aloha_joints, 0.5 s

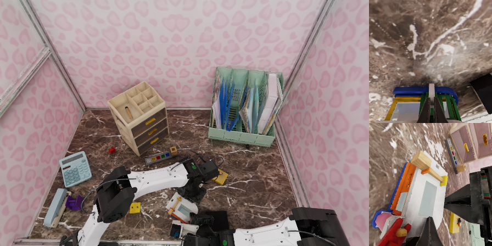R joints 92 67 18 -8 49 -13, 120 -77 76, 74 38 -56, 65 -20 73, 0. L joints -62 125 100 -63 2 -30, 194 -74 55, -2 -3 -100, -54 -84 3, 7. Camera -103 -57 912, 63 2 -77, 1 -100 -1
[-1.078, 2.184, 1.742, -1.105, 0.027, -0.518, 0.07, 1.606, 1.166, 0.318, -0.148, 0.848, -0.219, 0.00]

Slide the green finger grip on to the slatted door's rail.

[-1.074, 2.187, 1.752, -1.128, 0.015, -0.514, 0.00, 1.603, 1.179, 0.277, -0.185, 0.791, -0.220, 0.00]
